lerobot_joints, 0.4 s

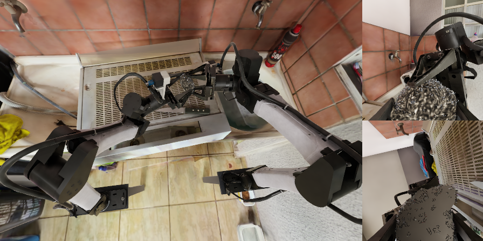R joints 14 86 64 -2 -59 82, 351 -76 298, 25 95 -20, -25 -14 -96, 64. L joints -37 109 56 73 31 -11, 351 -67 298, 33 -90 29, -94 -34 1, 70. Camera 47 9 722, 36 -9 -93, -12 -99 5
{"right_j1.pos": 13.8, "right_j2.pos": 85.9, "right_j3.pos": 63.6, "right_j4.pos": -1.7, "right_j5.pos": -59.3, "right_j6.pos": 81.6, "right_grip.pos": 70, "left_j1.pos": -37.1, "left_j2.pos": 109.2, "left_j3.pos": 56.0, "left_j4.pos": 72.5, "left_j5.pos": 31.4, "left_j6.pos": -11.3, "left_grip.pos": 77}

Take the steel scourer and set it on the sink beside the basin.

{"right_j1.pos": 13.8, "right_j2.pos": 85.9, "right_j3.pos": 63.6, "right_j4.pos": -1.7, "right_j5.pos": -59.1, "right_j6.pos": 81.6, "right_grip.pos": 56, "left_j1.pos": -37.1, "left_j2.pos": 109.0, "left_j3.pos": 55.8, "left_j4.pos": 72.3, "left_j5.pos": 31.2, "left_j6.pos": -11.2, "left_grip.pos": 73}
